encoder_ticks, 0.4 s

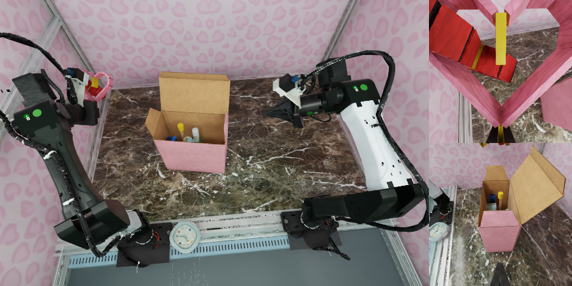R joints 4 74 88 -73 -57 -55, 244 -143 342, 21 86 -46, 97 -24 0, 0. L joints 27 76 96 -67 25 28, 316 383 343, 74 -9 -67, -16 -99 -4, 3. Camera -164 39 869, 52 -2 -85, -8 -100 -3
2098,2884,3045,1212,1399,1417,0,2358,2908,3136,1282,2328,2361,3

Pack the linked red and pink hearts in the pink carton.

2098,2884,3045,1212,1399,1417,0,2351,2899,3302,1137,2396,2397,0
